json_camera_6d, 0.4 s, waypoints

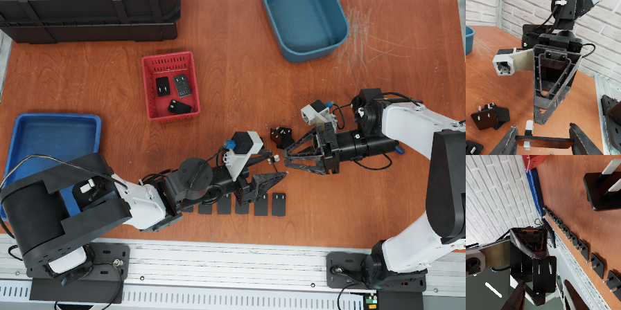R 113 4 777, -97 20 15, 23 47 85, 38. L 78 20 771, 92 -28 28, 39 74 -55, 50. Camera 855, 2 -26 -96
{"right": {"position": [0.113, 0.004, 0.777], "rotation": [-0.096, -0.859, 0.503, 0.230, 0.472, 0.851], "gripper": 0.038}, "left": {"position": [0.078, 0.020, 0.771], "rotation": [0.056, -0.611, -0.790, 0.391, 0.741, -0.546], "gripper": 0.050}}

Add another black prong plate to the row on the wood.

{"right": {"position": [0.097, 0.003, 0.781], "rotation": [-0.088, -0.864, 0.496, 0.225, 0.467, 0.855], "gripper": 0.038}, "left": {"position": [0.078, 0.020, 0.771], "rotation": [0.055, -0.610, -0.790, 0.391, 0.742, -0.546], "gripper": 0.043}}
